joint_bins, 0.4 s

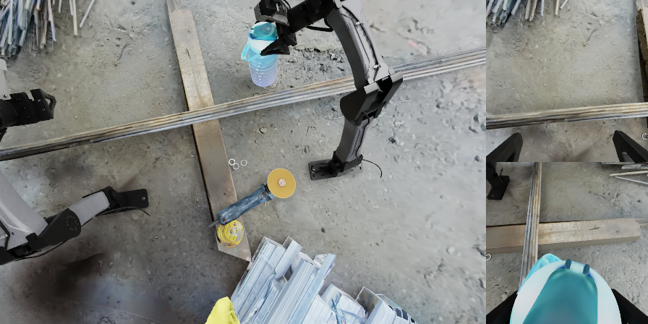R joints 16 121 127 -79 -49 -66, 398 -155 274, -2 79 -61, 100 0 -4, 84. L joints 13 78 104 -87 8 10, 273 442 340, 49 -1 -87, 2 -100 2, 92. Camera 8 -6 972, 7 -6 -100, -16 -99 5

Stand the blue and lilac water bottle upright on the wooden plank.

144 137 181 108 126 153 121 128 128 128 128 128 128 255
